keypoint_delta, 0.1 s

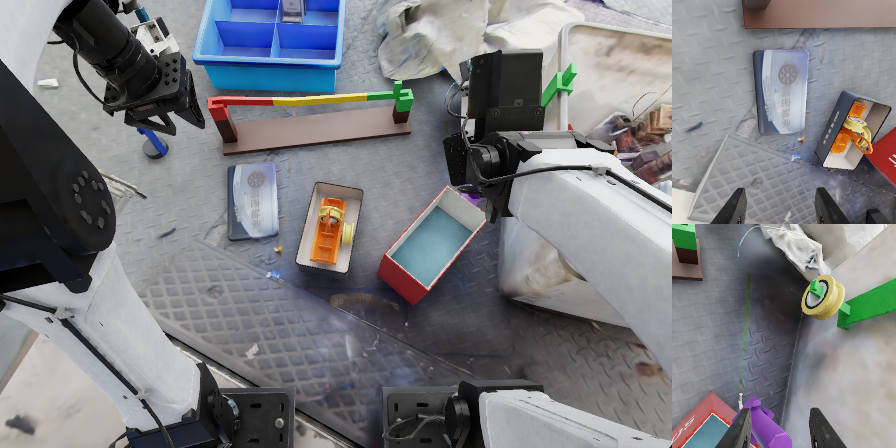R 221 445 308, 34 74 58, 91 -42 0, 38. L -220 425 338, 21 98 3, 97 -21 11, 44. Camera 659, 0 92 39, 100 0 0

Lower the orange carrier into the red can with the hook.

R499501475496495506492516487 L500500500505499500496501499
